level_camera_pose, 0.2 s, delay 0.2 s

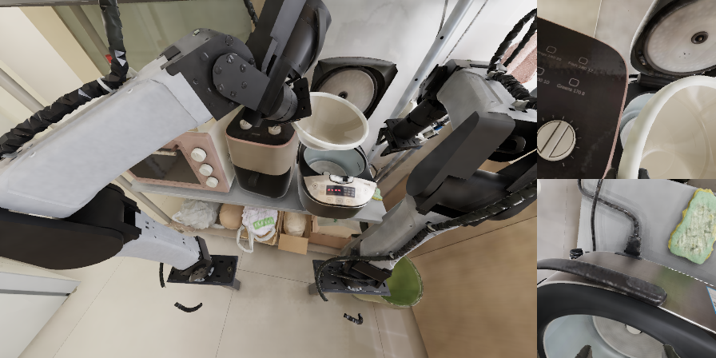R 385 340 418, -3 95 32, 10 32 -94, 43. L 51 170 361, 32 49 81, 93 -33 -16, 14. Camera 557, -2 76 65, 100 3 0
R596585354497595532510532406043 L513542340532549581593467484014

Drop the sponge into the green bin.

R603594350502599513490513401048 L525549345526555579596476485000
